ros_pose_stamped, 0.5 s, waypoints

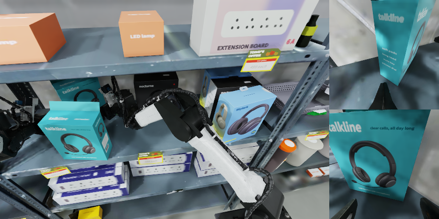R 537 154 89, 67 73 -14, 73 -68 1, 94. L 476 361 102, 92 -32 -24, -34 -94 -2, 0. Camera -81 -36 547, 75 -13 -65, -17 -99 0
right_pose: {position: {x: 0.5367, y: 0.1542, z: 0.0888}, orientation: {x: -0.691, y: -0.305, z: -0.601, w: 0.260}}
right_gripper: {position: 0.0940}
left_pose: {position: {x: 0.4757, y: 0.3608, z: 0.1021}, orientation: {x: 0.775, y: -0.142, z: 0.609, w: 0.095}}
left_gripper: {position: 0.0000}

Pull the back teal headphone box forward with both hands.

right_pose: {position: {x: 0.5809, y: 0.1849, z: 0.0577}, orientation: {x: -0.675, y: -0.329, z: -0.594, w: 0.290}}
right_gripper: {position: 0.0937}
left_pose: {position: {x: 0.5157, y: 0.3419, z: 0.0574}, orientation: {x: 0.772, y: -0.174, z: 0.595, w: 0.139}}
